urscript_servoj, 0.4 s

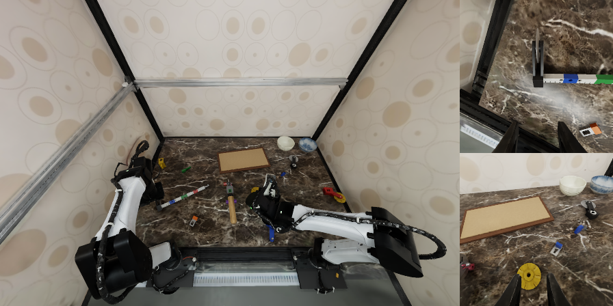R joints 62 80 42 -15 58 50, 267 -104 152, 89 -12 -44, -15 -99 -3, 25. L joints 18 75 60 -68 -10 -9, 213 404 144, 6 19 -98, 46 -88 -15, 42. Camera -55 64 799, 63 -1 -77, -1 -100 0
servoj([1.0858, 1.3967, 0.7398, -0.2649, 1.0108, 0.8719]) # right
rq_move(188) # right
servoj([0.3084, 1.3090, 1.0541, -1.1953, -0.1694, -0.1487]) # left
rq_move(142) # left

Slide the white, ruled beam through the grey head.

servoj([0.4276, 1.4196, 0.9682, -0.9724, -0.0500, -0.0298]) # left
